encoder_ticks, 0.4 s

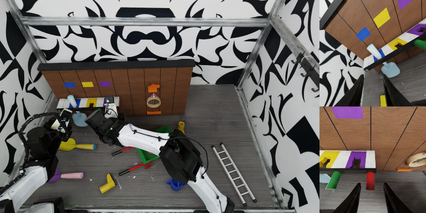R joints 60 130 109 -23 48 34, 399 126 162, 88 3 -48, 5 -100 3, 51. L joints 7 60 19 32 4 36, 353 338 195, 98 6 -18, -6 -82 -57, 44. Camera -127 -58 870, 63 -2 -78, 0 -100 2
2732,3532,3289,1784,2600,2436,51,2127,2733,2266,2414,2096,2459,44

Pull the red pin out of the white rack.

2717,3554,3301,1816,2576,2421,51,2127,2733,2266,2413,2096,2459,44
